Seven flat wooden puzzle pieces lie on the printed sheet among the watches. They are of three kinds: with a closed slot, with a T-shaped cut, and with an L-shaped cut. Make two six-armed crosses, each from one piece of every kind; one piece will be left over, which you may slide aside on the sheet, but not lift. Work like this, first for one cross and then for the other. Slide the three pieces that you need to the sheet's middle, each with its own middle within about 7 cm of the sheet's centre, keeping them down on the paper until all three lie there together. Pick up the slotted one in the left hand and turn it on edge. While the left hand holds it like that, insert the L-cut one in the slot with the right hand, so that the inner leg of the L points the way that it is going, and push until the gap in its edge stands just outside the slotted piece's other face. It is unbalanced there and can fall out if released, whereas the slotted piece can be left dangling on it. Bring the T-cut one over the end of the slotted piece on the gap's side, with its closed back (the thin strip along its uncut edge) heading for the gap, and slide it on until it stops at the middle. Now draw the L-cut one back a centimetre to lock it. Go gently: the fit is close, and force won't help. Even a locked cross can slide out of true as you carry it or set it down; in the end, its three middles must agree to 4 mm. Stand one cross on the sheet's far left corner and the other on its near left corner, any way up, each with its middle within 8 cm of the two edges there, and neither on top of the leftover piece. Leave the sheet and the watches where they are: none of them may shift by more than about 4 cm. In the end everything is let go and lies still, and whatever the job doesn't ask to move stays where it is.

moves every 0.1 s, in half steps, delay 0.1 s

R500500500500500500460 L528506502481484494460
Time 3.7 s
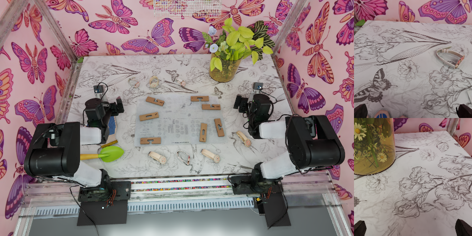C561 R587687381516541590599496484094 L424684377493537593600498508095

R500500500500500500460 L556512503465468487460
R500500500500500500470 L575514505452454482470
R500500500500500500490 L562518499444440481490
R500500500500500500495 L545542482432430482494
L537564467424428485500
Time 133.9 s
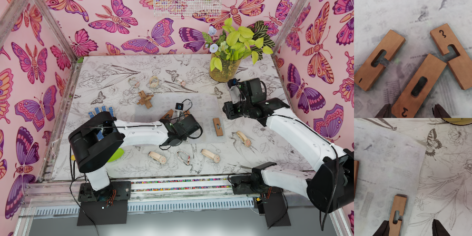C561 R554677357480582553594500535046 L500697347506578562598508481045

R385568492521514506500 L499470494501596484500
R383558498525518510500 L499474490501596484500
R382554500527518512500 L513474493505574484500
R380550501527518514500 L532470493507552485500
R424528509523518514500 L542466498509532485500
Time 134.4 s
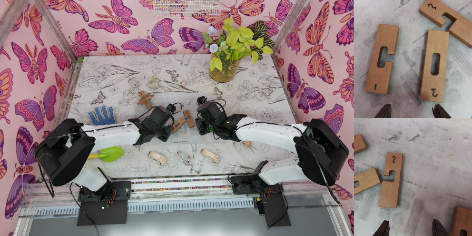C561 R528693351479579557592497538046 L492698345532582547580503441045

R465502515519518512500 L538466503509520485500
R492476525517516513500 L531466505509512485500
R502480520513512509500 L529466509509508483500
R503486514508508505500 L525468510509504485500
R505490510506506503500 L517476509507502489500
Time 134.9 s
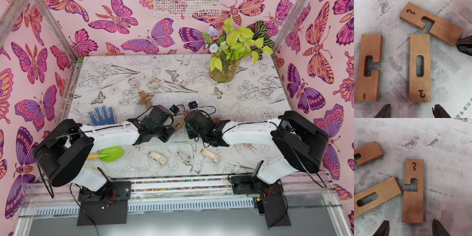C561 R520697351478574563594499533046 L495696344540580545574501432045

R505492506506504501500 L508486505504500496500
R504496502 L504496502
R504498500
R506502497
R506502495
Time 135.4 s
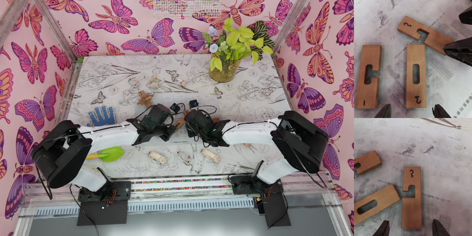C561 R520695352479572566595499531046 L497694345543578546573500432045

R504502496
hold
hold
R502504498
R502504498
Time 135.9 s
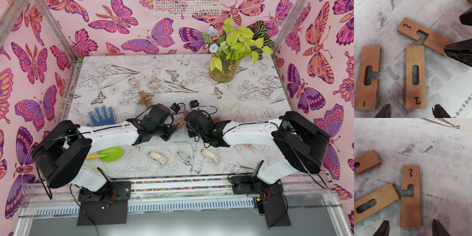C561 R520695352479572567595499531046 L497694345543577546573500432045

hold
L496502498
L496502498
L498502498
hold
hold
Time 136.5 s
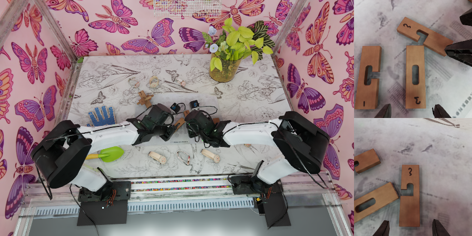C561 R521695352479572566595499531046 L497694345543578546573500432045

hold
R496514500 L504514502
R494524501 L508524505
R492532501498502500500 L510532505
R492538501 L511534507
R492532501 L508526505
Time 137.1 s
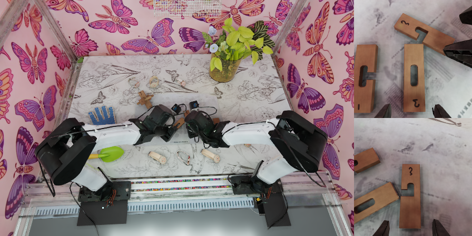C561 R520697352479572566595499531046 L498697345542579545573500431045

R494528501 L505522506
R494526501 L500524502
R496528500 L498530500502496498500
R496530498 L494534499
R496524498 L494532497
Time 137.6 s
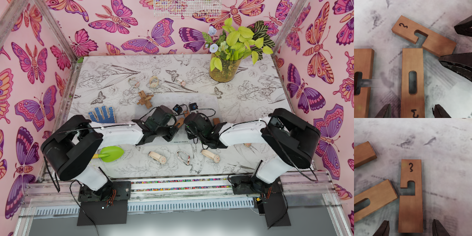C561 R520701352480572566595499530046 L499699346543577546573500432045

R496518500 L494524497
R496514500 L496516496
R496512498 L494516497
R498514498 L492518495
R498514498 L492518495
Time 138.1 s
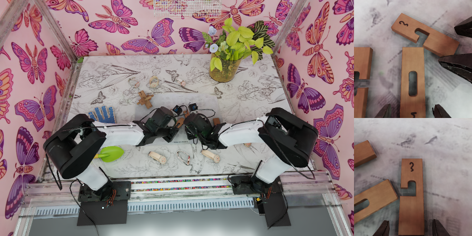C561 R520702353479572567595499530046 L500700347544577547574500432045

R498512498 L493518495
R498506498 L496510498
L498504500
hold
hold
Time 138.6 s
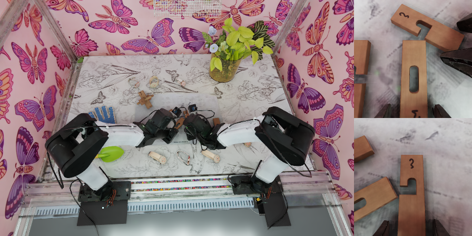C561 R520704352480572566595499530046 L499702346543577547574500433045

hold
hold
hold
R500500500500500498469 L500500500498500502469
R500500500500500498469 L500500500498500502469
R500500500500500498483 L500500500498500502483
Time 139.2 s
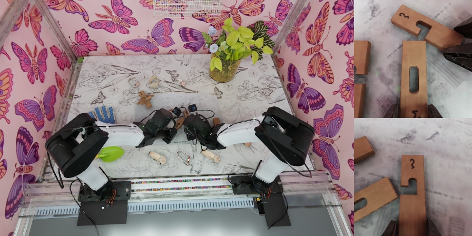C561 R520704352480572566595499530030 L499702346543577547574500433029

R500500500500500500489 L500500500498500502488
R500500500500500500489 L500500500498500502488
R500500500500500500489 L500500500498500502488
hold
hold
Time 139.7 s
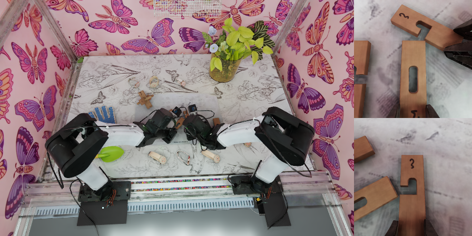C561 R520704352480572566595499530027 L499702346543578547574500433027

hold
hold
hold
R506472499498494498490
R514446501496490498490
R532412499492478495490 L504472502495500492490
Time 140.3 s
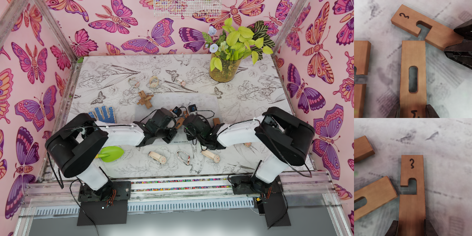C561 R520703352480573566595498531027 L499702346542578546574500433027

R542386500490468497490 L510444503489500485490
R558374499485454493490 L521422508477500472490
R569382486479442488490 L529402515470500456490
R576394473472432482490 L538400519463498445490
R577404461468426481490 L541408510455500440490
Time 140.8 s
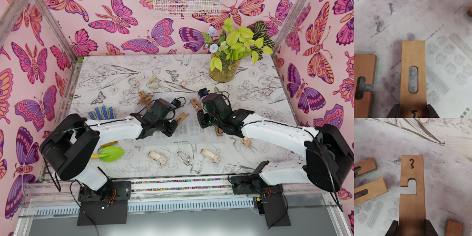C561 R531680356471575559590499544027 L501693350549577540575486435027

R578416451466418481490 L546412502448504434490
R579424443464414483490 L550410502448504432490
R581430439463408487490 L553418503446506431490
R579436437461406489490 L553422503446506431490
R545460442465422495490 L551426506446506429490
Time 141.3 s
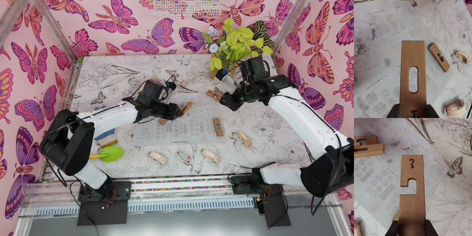C561 R550660359465587536568498573027 L507679355574564522565443450027

R509476443472436500490 L553420511449504426490
R483490443478456506490 L554416517453504426490
R482490455485472507490 L552412522457504423490
R485488467491484509490 L548410524459504423490
R486486475495488510490 L544410524461502423490
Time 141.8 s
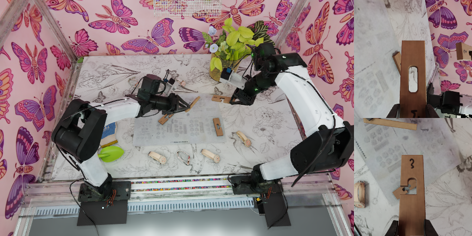C561 R555657355463592514547505588027 L515673359592537509538410481027

R484486479497490510490 L539422513466504433490
R484486481497492510490 L536428501473504440490
R487486485497494510490 L535434483488506457490
R491488491499496508490 L537440467499508470490
R493492495 L525450468506508479490
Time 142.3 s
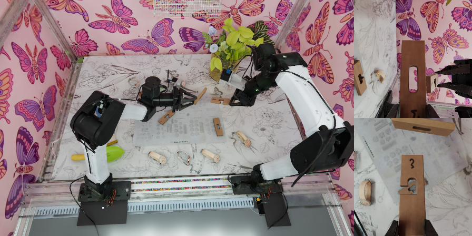C561 R554656353459591510543509590027 L523667363599508507508400505027

R498496496 L510466479509504487490
L497478490509502491490
L493484495507500493490
L493486495507500493490
L493486495507500493490
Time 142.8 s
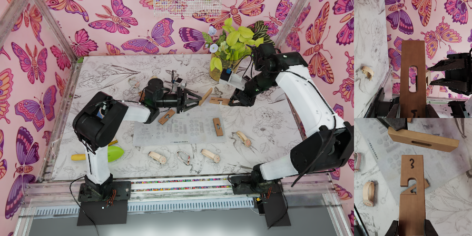C561 R553655352457590510542510590027 L526663360600503504503400505027

L495488494508500495490
L496488498508500495490
L498490500
R502502502 L498492500
R502504502 L498496500
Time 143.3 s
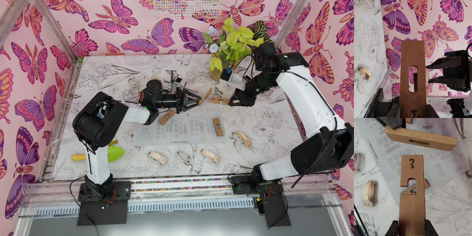C561 R553655352457590510542509590027 L526662359600500505500400502027

R502504502
R502504502
R502504502
R502504502
R502504502
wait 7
R495506507
R489508511500498502490
R485512515
R485512511
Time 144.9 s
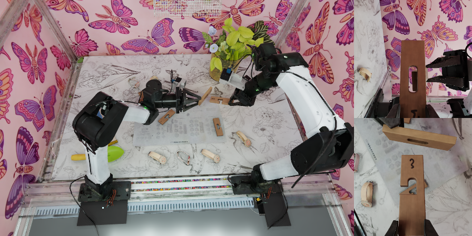C561 R553655353457590511542508591027 L526662359600500505500400502027

R483512512
R481512512498498502490
R481510512
R481508512
R481508512
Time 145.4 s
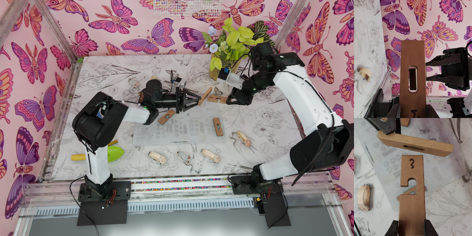C561 R551656355457589512541508591027 L526662359600500505500400502027

R485506507
R489504507
R490502505
R490502505
R490502505
R492502505
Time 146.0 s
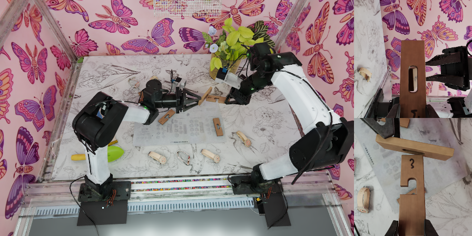C561 R550657356457589511541508591027 L526662359600500505500400502027

R494500505
R496498504
R496494502
R496494502
R496494502
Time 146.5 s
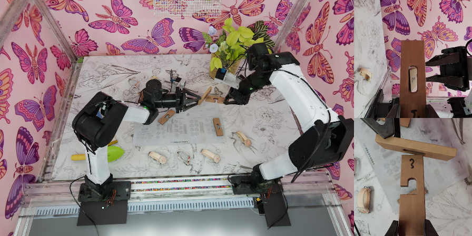C561 R550658356457590510541509591027 L525662360600500505500400502027

R498496502
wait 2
L502498496
R498496502500498502490
R498492504
R499488506498498504490
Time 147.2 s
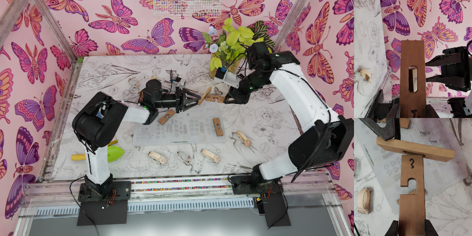C561 R549657357457590511541509591027 L525662360600500506500400502027

R497486508
R501488508
R503492510
R505492512
R503492514
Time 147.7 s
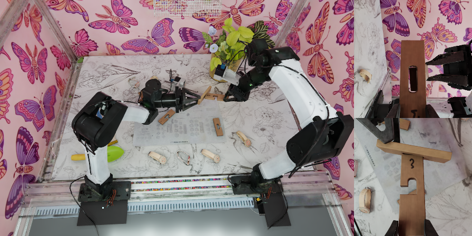C561 R549655358457590509540510591027 L525662360600500506500400501027

R503492512
R503492510
R503492510504498504490
R503492510504498504490
R503494510504500504490
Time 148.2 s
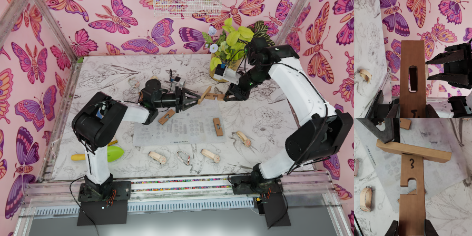C561 R549655358457590507539512591027 L525662360600500506500400501027

R503494510504500504490 L502504498
R501496508 L502504498
R501496508 L502506498
R501496508 L502506498
R501496508 L502506498
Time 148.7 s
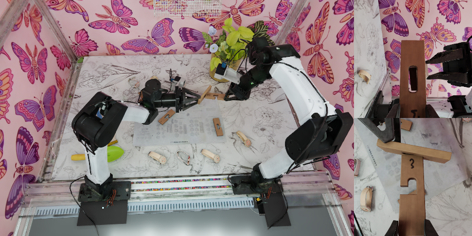C561 R549655358455589507538512592027 L525661360600499506499400500027

R501496508 L502506498
R501496508 L502506498
R501498508 L500506498
R501498508 L500506498
R501498508 L502506498
R501498508 L500506498
R501498508 L500506498
R501498506 L500506498
R501498506 L502504498
R501498506 L500504498
R501498506 L500504498
R501498506 L500504498
R501498506 L500504498
R501498506 L500504498
R501498506 L500504498
R498506504511502509490 L500504498
R498514502518504519490 L500504498
R498520500522504526490 L502504498
R496516500527504528490 L502498496
R494516503527502530490 L502498496
R492518503529502530490 L502496498
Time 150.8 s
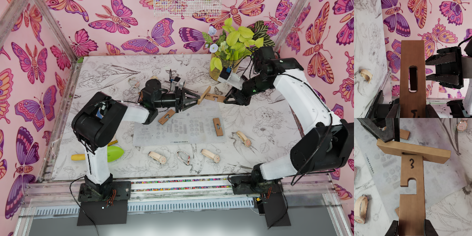C561 R550658358446583515540509591027 L525662360600501507501400502027

R486512499524510522490 L502496498
R482506496519518512490 L502496498
R482500496511520507490 L502496498
R484498495506522503490
R484502495504522504490
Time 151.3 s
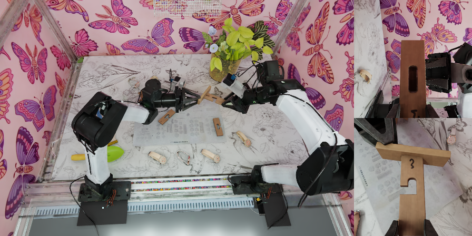C561 R549661356438573529545502589027 L525662360600500506500400501027

R485504493504526502490
R490504495504520502490
R488506497502510502490
R486508499500500504490
R488508499
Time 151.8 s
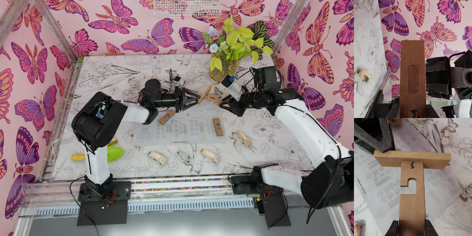C561 R546661355440571537554501584027 L525661360600499506499400500027

R488508497 L500504502
R488508497 L500504500
R490508497 L500504500
R490508497 L500504500
R490508497 L500504500
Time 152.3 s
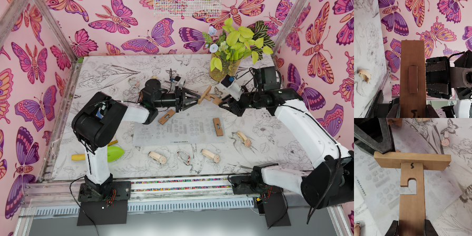C561 R546661356440570538554501584027 L525661360600499506499400500027

R492506497 L500504500
R494506497
R496504496
R498504496
R500504496
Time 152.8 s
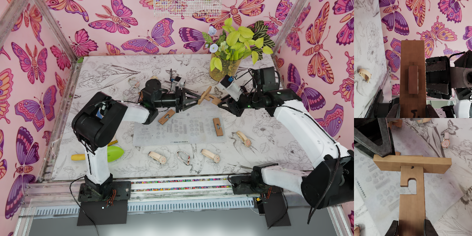C561 R545662356439569538554501584027 L525661360600500505500400501027

R500504496
R500504496
R500504496
R500504496
R499504494
R501504494
R502504496
R502502496
R502502496
R502502496
R502502496
R502502496
R502502496
R500502496
R498500504
R497500510498500502490 L498500504
R493500513 L498500504
R489496515 L500496504
R487492517 L500492504
R483488518 L500488502
